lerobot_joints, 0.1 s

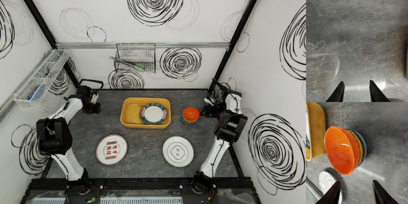R joints -29 129 114 -83 -32 -35, 405 -413 108, 15 53 -84, 14 -85 -51, 56. L joints 3 107 85 -46 5 3, 436 320 114, 38 -6 -92, -2 -100 6, 39. Camera -133 -57 883, 65 -1 -76, -1 -100 1
{"right_j1.pos": -28.7, "right_j2.pos": 129.0, "right_j3.pos": 114.3, "right_j4.pos": -83.0, "right_j5.pos": -32.5, "right_j6.pos": -34.7, "right_grip.pos": 60, "left_j1.pos": 2.6, "left_j2.pos": 106.8, "left_j3.pos": 84.5, "left_j4.pos": -45.5, "left_j5.pos": 4.6, "left_j6.pos": 3.4, "left_grip.pos": 42}

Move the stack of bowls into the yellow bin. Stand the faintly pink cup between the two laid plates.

{"right_j1.pos": -27.8, "right_j2.pos": 130.9, "right_j3.pos": 118.5, "right_j4.pos": -82.6, "right_j5.pos": -31.3, "right_j6.pos": -33.0, "right_grip.pos": 60, "left_j1.pos": 3.9, "left_j2.pos": 105.9, "left_j3.pos": 82.7, "left_j4.pos": -43.4, "left_j5.pos": 1.1, "left_j6.pos": 5.4, "left_grip.pos": 44}
